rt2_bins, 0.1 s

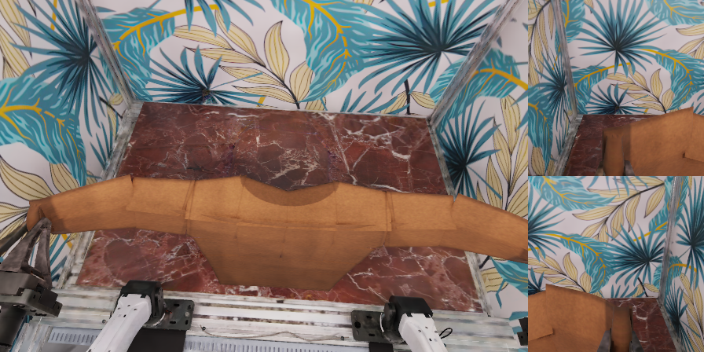R 6 -306 534, 100 -1 3, -1 -100 0, 11. L 8 303 534, 100 -1 -4, -1 -100 0, 11. Camera -126 31 884, 54 1 -84, 5 -100 2

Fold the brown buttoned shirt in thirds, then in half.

0 128 128 128 128 128 128 255 128 128 128 128 128 128 255
